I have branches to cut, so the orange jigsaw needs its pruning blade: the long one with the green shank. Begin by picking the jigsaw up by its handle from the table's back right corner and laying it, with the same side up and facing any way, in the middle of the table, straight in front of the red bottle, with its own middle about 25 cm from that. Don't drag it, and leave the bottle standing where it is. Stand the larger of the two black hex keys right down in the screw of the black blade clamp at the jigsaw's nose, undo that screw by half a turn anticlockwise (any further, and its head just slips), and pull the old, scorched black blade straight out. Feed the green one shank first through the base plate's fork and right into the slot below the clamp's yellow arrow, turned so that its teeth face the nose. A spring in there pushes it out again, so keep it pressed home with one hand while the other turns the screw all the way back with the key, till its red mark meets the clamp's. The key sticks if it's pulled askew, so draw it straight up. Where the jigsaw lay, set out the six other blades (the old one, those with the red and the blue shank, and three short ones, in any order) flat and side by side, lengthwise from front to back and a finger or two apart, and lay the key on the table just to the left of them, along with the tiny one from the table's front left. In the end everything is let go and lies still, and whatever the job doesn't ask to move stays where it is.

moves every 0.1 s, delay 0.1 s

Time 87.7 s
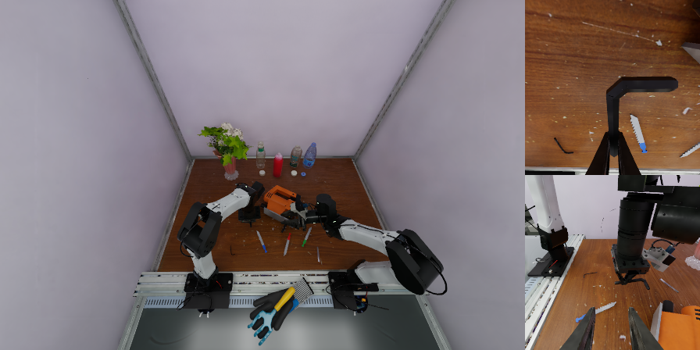C551 R522678332402522503503500600034 L487707338503600499600497506008

L507450488538540495493
L512460491541544490493
L517468495542546486493
L524477499542547481493
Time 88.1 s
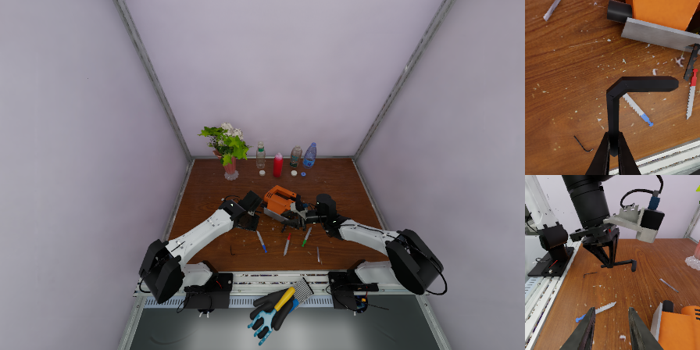C551 R522678332402522503503500600034 L488691330518594530593493464007

L532478499541549476493
L537477501539549471493
L539473503537548466493
L539472505535547464493
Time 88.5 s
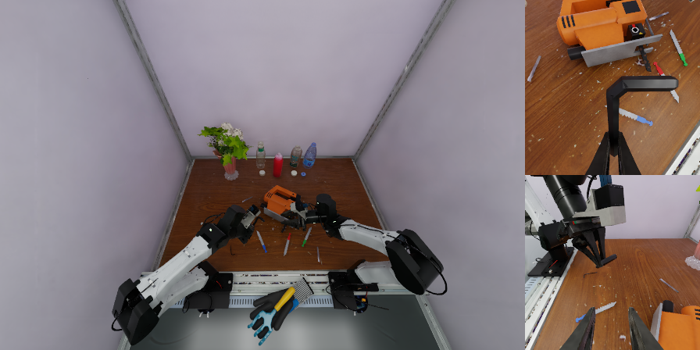C551 R522678332402522503503500600034 L491690326553573543568494427007

L539472504534547463493
L538472503531544464493
L535472503529541465493
L535474503525535468493
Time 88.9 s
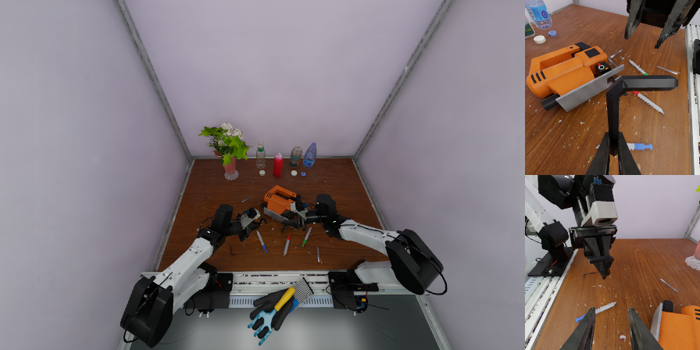C551 R522678332402522503503500600034 L499690329584545529536493407007

L533476503522531470493
L531477503519525475493
L528481502514520479493
L522482501512515484493
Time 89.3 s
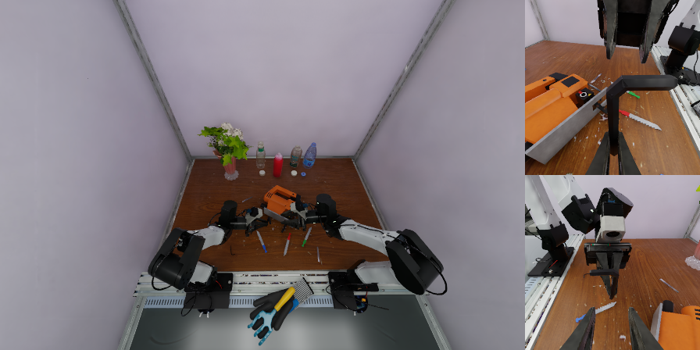C551 R522678332402522503503500600034 L509693332597523509511494401007

L518484501509512487493
L510485500508508491493
L505487498507506493493
L503489497506504495493
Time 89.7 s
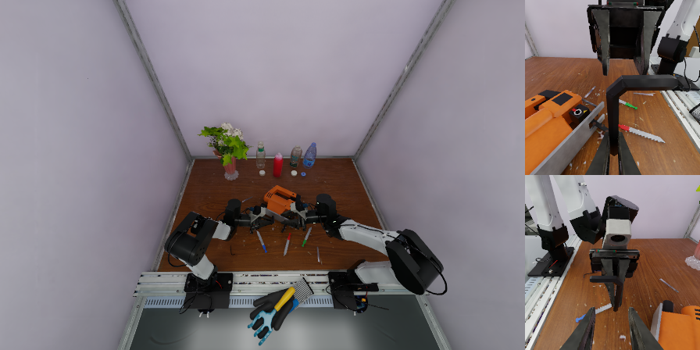C551 R522678332402522503503500600034 L514691333599515501502497400007

L502492497505503496493
L502494497504503497493
L501495497504503497493
L501496497503503497493
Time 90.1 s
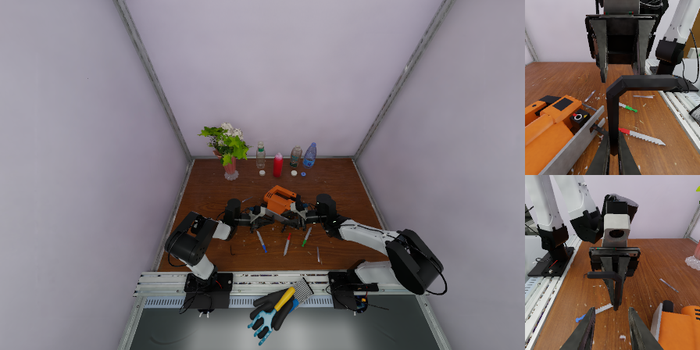C551 R522678332402522503503500600034 L514690333599513500500499400007

L501497498503502498493
L500498499
hold
hold
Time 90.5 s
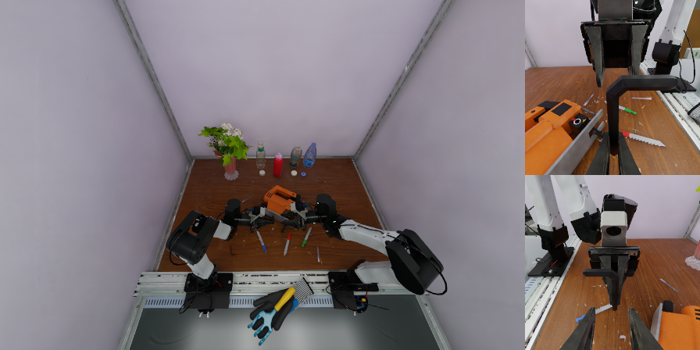C551 R522678332402522503503500600034 L514689332599510498498501400007

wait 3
R496499502
R492499503500501500500
R484499505
R478499505501502501500
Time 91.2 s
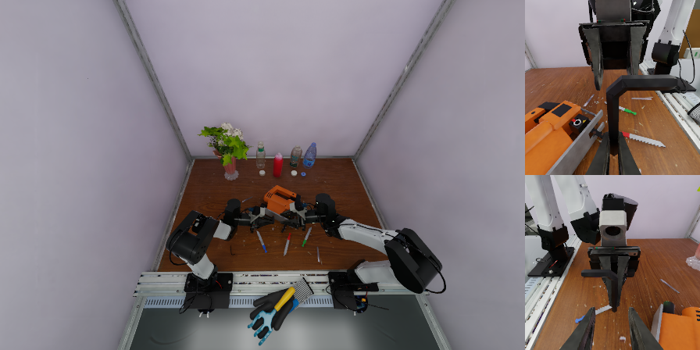C551 R521678332403522502502500600034 L514688332599510498498502400007

R478499506501503501500
R480499506502504501500
R486498507502503501500
R489498506502503501500
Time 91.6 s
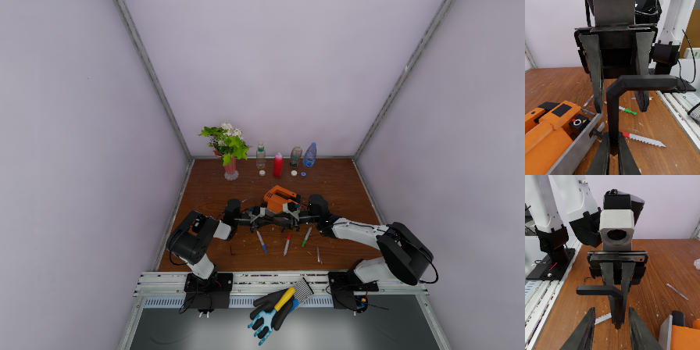C551 R515680332403523500501501600034 L514688332599510498498502400007

R494497506501503501500
R496497504501503501500
R497497504501503501500
R498497504
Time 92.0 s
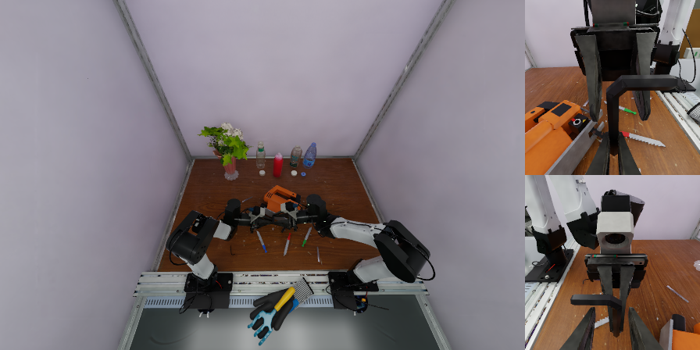C551 R513680332403522501501500600034 L514689332599510498498502400007

R498498504501502501494
R498498504501502501494
R498498503501502501488
R499498502501501500488
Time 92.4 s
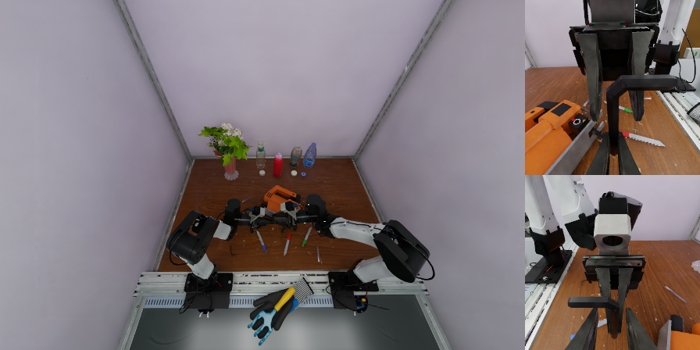C551 R513679333402522502502500600026 L514689332599510498498501400007

R500499501501501500488
R500500501500500500490
R500500500500500500492
R500500500500500500495
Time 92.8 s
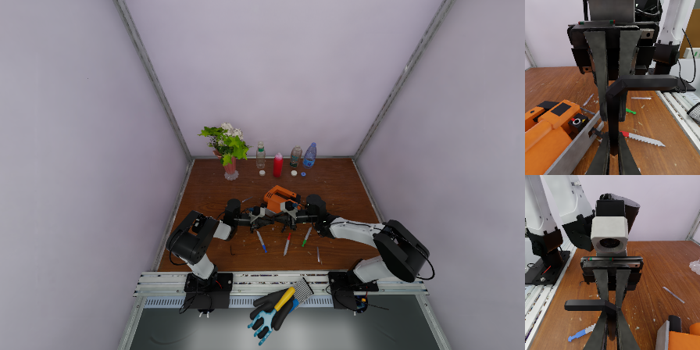C551 R512679333402522503503499600009 L514689332599510498498501400007

R500500500500500500495
R500500500500500500495
R500500500500500500495
R500500500500500500504
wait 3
R500500500500500500490 L500500500500499500520
L500500500500499500520
L500500500500499500516
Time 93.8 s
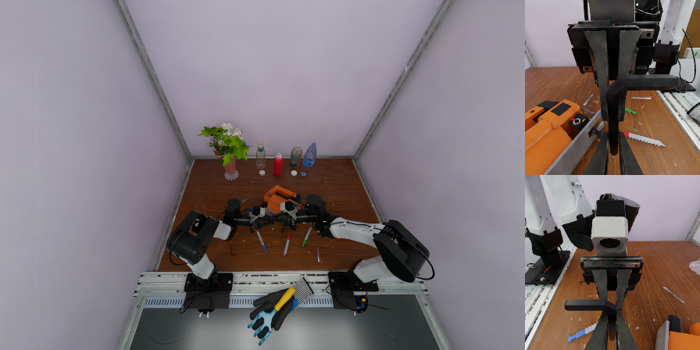C551 R512679333402522504503499600008 L514689332599511498498501400018

L501498501
L501498500
L501498500
L501498500
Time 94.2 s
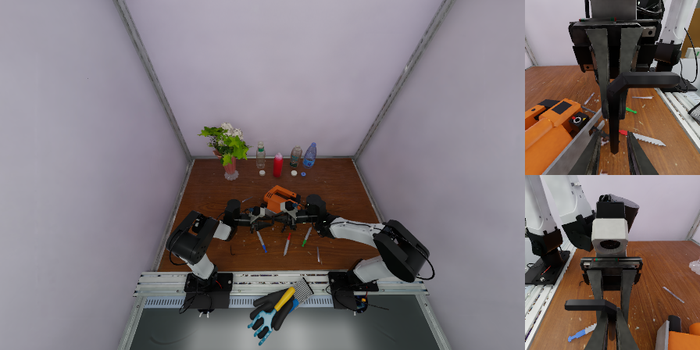C551 R512679333402522504503499600008 L514689332599511499499501400026

hold
L497500499499501500500
L493502498
R504500500 L487505499498499503500
